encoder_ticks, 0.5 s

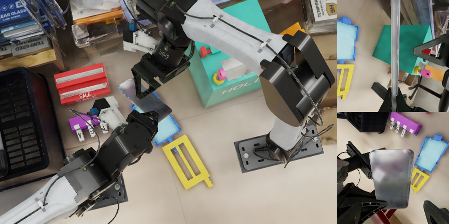R joints 35 105 79 -68 -39 1, 202 22 301, -41 48 -78, 41 -67 -62, 89. L joints -67 42 19 -20 -13 -101, 136 38 282, 50 -56 -66, 42 -50 75, 7. Camera -8 36 1157, 16 -4 -99, -23 -97 0
2449,3245,2950,1274,1605,2054,89,1291,2526,2269,1823,1894,897,7

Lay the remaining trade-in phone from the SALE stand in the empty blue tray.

2449,3245,2950,1274,1605,2054,90,1288,2517,2264,1837,1891,896,0
